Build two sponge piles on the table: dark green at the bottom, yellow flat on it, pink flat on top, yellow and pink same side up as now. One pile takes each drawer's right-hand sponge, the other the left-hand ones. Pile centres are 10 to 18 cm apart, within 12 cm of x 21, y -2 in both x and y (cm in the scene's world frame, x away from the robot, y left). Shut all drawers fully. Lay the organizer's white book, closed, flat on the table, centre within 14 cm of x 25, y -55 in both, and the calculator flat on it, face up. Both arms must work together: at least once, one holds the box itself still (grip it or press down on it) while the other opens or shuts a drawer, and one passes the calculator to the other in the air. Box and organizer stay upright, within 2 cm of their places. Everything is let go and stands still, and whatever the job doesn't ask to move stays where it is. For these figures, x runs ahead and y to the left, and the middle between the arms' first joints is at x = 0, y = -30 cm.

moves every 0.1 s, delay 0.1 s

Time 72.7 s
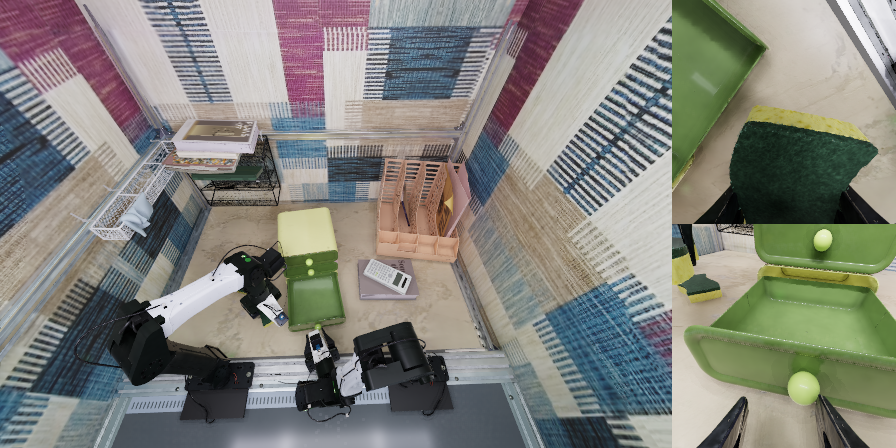C551 R483714311465523591593496537046 L441701322498600494435494424059

R483485531499495507500 L473516493505487498500
R483484539499495507500 L475515494505487498500
R484485530500495507500 L484511498505491499500
R485490529500494506500 L485511498505492499500
R489495532500495504500 L484512498505491499500
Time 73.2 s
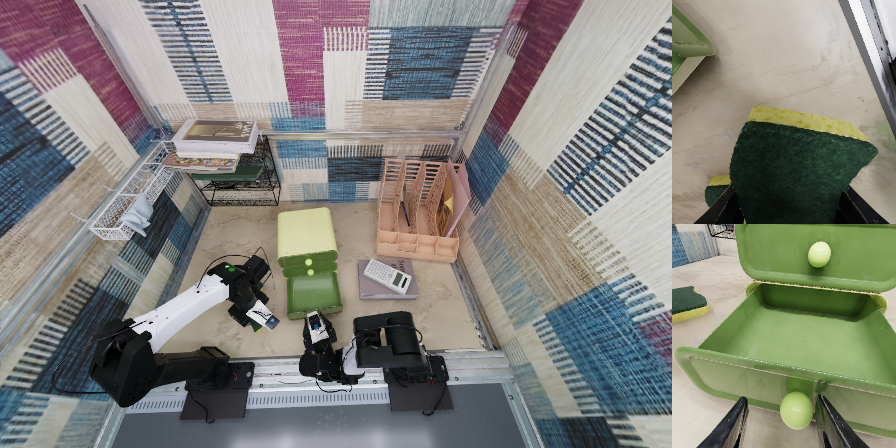C551 R481712324465523591593497537046 L431706318499600495448495415059

R490497525500495503500 L487510498504493499500
R492498528500496503500 L487509498504493500500
R492498530500497503500 L488510498504493500500
R491497534500497503500 L485512495503493500500
R491496537500498504500 L486511495503493500500
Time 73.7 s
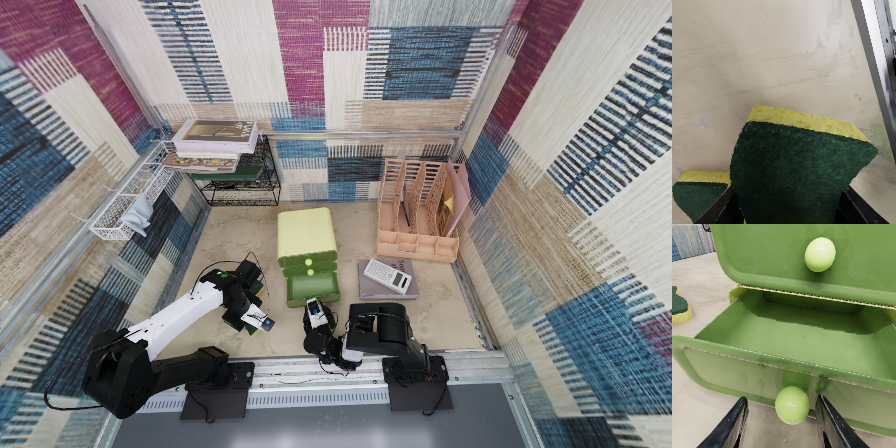C551 R481714336465524591593495537046 L426709316498600496456496410059

R489493533500498505500 L491507498503496500500
R488492529501498505500 L496504500503498500500
R489492520501497505500 L499503502503499499500
R490492517501498505500 L499503502503499499500
R491492516501498505500 L499502502503499499500
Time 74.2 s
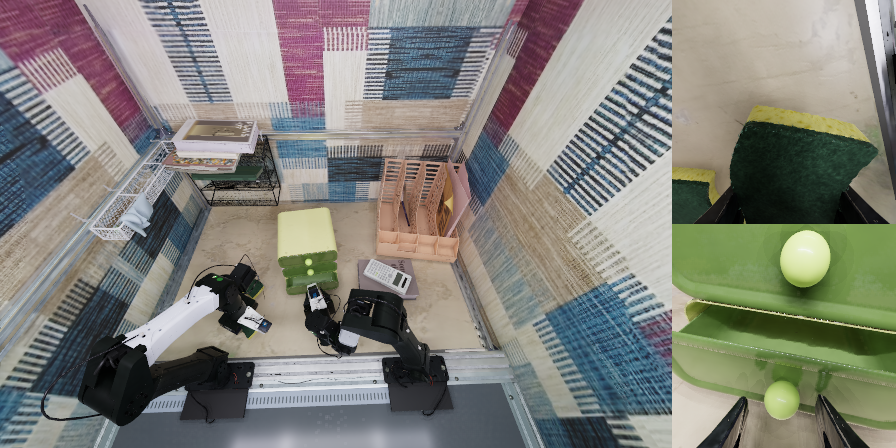C551 R480715348468526591593494535046 L423711314498600496460496408059

R492492513501498506500 L499503501503500499500
R492492513501498505500 L499502501
R493492512502498505500
R492492514502498505500
R493492511502498505500
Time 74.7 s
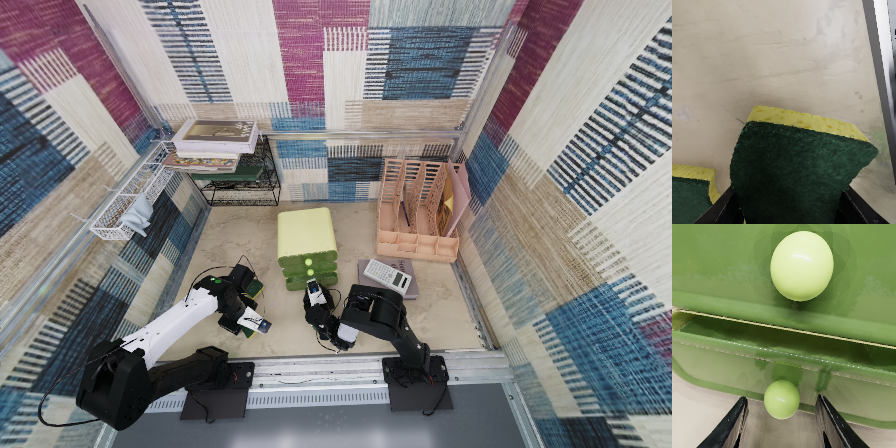C551 R480715352468526591594494535046 L423712315499600499461498408059

R493491510502499506500
R494489510502499506500
R494489512502500507500
R495489512502500506500
R495490510502500506500
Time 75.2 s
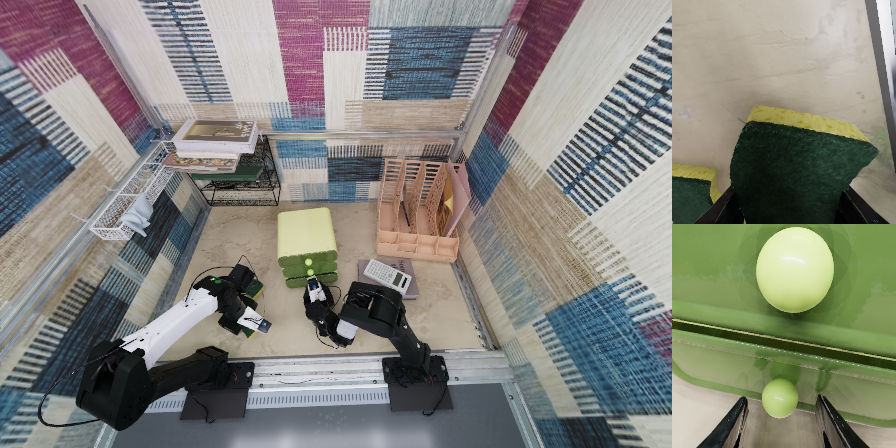C551 R480715355468526591594494534046 L423712315499600499461499408059

R495491507502499506500
R495492505502499505500
R495492504502499505500
R495491504502499505500
R494490504502499506500
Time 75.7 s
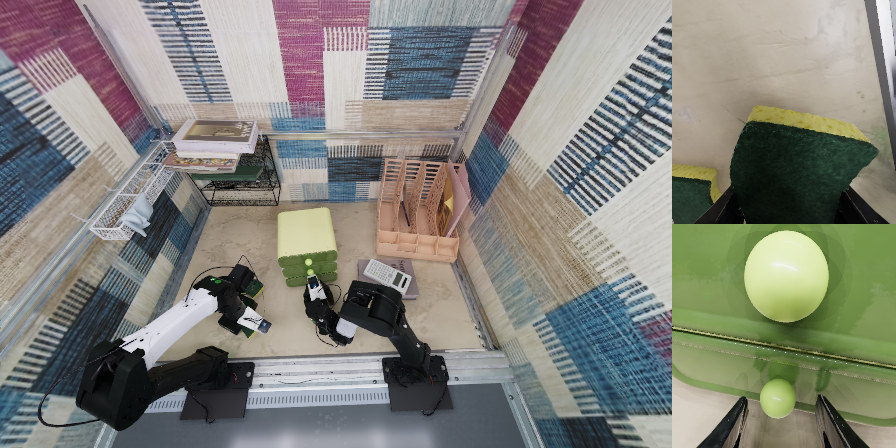C551 R480715356469526591594494534046 L423712315499600499461499408059

R495491504502499505500
R495492503502499505500
R497494502501499503500
R497495502
R498495502
